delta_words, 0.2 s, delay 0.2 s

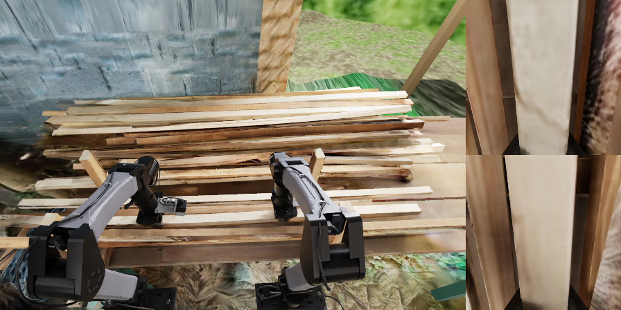R 171 711 354, 13 99 -6, 5 -6 -100, 35. L -246 706 332, 14 99 -6, 3 -6 -100, 35. Camera 807, 0 75 66, 100 0 0

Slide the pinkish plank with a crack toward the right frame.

R right 4 up 7 away 4 tipaway 3 ccw 1 tipright 1 close 10 L right 2 up 5 away 1 tipaway 3 close 10
